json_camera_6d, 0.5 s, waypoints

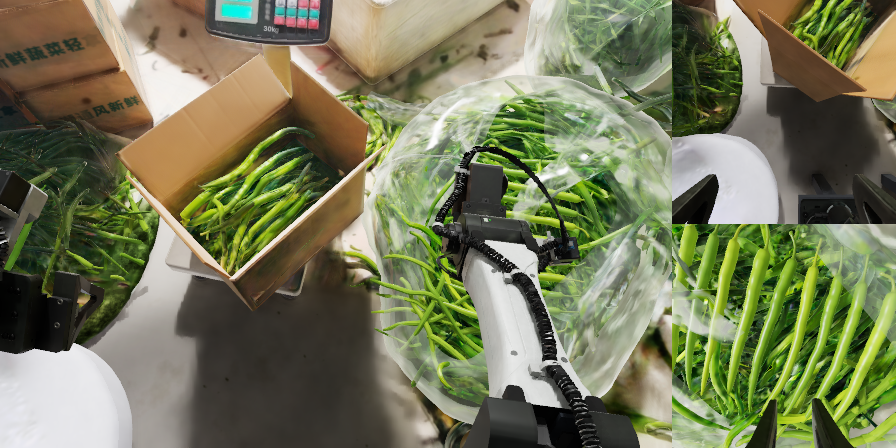R 251 61 698, 49 18 85, 5 97 -23, 25. L -292 66 457, 11 -2 99, 98 15 -11, 94. Camera 932, 0 -43 -90
{"right": {"position": [0.251, 0.061, 0.698], "rotation": [0.869, -0.155, -0.470, 0.047, 0.972, -0.232], "gripper": 0.025}, "left": {"position": [-0.292, 0.066, 0.457], "rotation": [0.149, -0.988, -0.034, 0.983, 0.152, -0.107], "gripper": 0.094}}

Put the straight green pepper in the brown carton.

{"right": {"position": [0.265, 0.044, 0.728], "rotation": [0.767, 0.087, -0.635, -0.211, 0.970, -0.122], "gripper": 0.025}, "left": {"position": [-0.291, 0.067, 0.457], "rotation": [0.147, -0.989, -0.027, 0.984, 0.149, -0.101], "gripper": 0.094}}
